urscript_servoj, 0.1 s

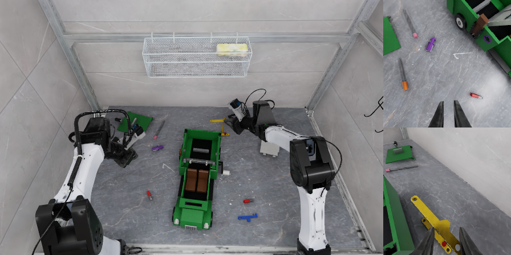R joints 11 129 91 6 -33 -22, 571 -101 122, 60 66 -45, 76 -65 6, 33. L joints 8 84 71 -54 23 47, 340 285 180, 39 -35 -85, -69 -73 -1, 15. Camera -111 65 899, 63 0 -78, 0 -100 0
servoj([0.1912, 2.2461, 1.5951, 0.0974, -0.5750, -0.3908]) # right
rq_move(166) # right
servoj([0.1333, 1.4746, 1.2341, -0.9457, 0.4073, 0.8159]) # left
rq_move(215) # left

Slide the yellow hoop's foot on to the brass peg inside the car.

servoj([0.1836, 2.2893, 1.5843, 0.0849, -0.5951, -0.3892]) # right
rq_move(168) # right
rq_move(214) # left
